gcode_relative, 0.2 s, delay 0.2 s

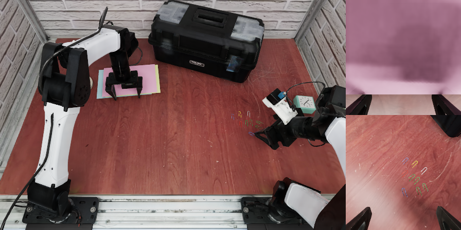R 228 -301 97, 48 41 -77, 65 -76 0, 93. L 405 164 14, -20 -2 -98, 11 -99 0, 85. Camera -118 -6 707, 53 0 -85, 0 -100 0

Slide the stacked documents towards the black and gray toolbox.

T1 G91 G1 X0.0 Y0.0 Z0.0 A0.0 B0.0 C0.0 S93.4
T2 G91 G1 X-4.4 Y-1.0 Z10.3 A-0.4 B-0.6 C0.1 S85.1
